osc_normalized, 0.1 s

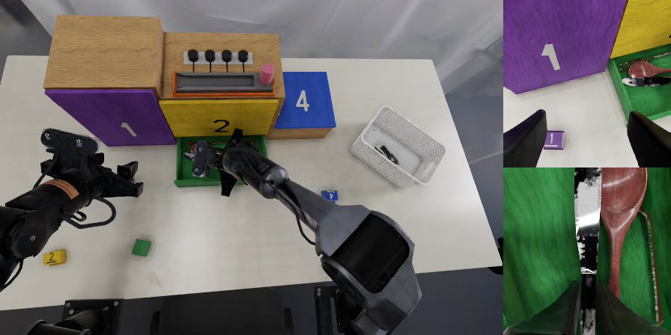R 369 -13 42, 29 11 -95, 94 -22 26, 11. L 319 205 209, 62 -18 -76, -28 -96 0, 61. Camera 150 -6 707, 29 -10 -95, -5 -99 9

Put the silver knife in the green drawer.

[-0.001, 0.003, 0.000, 0.000, 0.000, 0.000, 0.44, 0.000, 0.000, 0.000, 0.000, 0.000, 0.000, -0.22]
